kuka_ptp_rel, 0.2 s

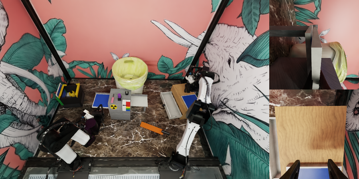R joints -23 132 137 -80 -10 -32, 469 -477 175, 31 6 -95, 16 -99 -1, 50. L joints -33 95 12 83 -31 -89, 338 179 148, 100 -6 -1, 1 0 100, 9. Camera -122 -35 904, 63 -3 -77, -1 -100 3

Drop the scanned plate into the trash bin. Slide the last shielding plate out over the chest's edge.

R: PTP_REL {A1 -0.04, A2 -0.58, A3 -3.00, A4 2.50, A5 0.03, A6 -0.06}
L: PTP_REL {A1 0.10, A2 -0.23, A3 -0.11, A4 -0.79, A5 0.56, A6 -0.15}
L: GRIP(0.0)
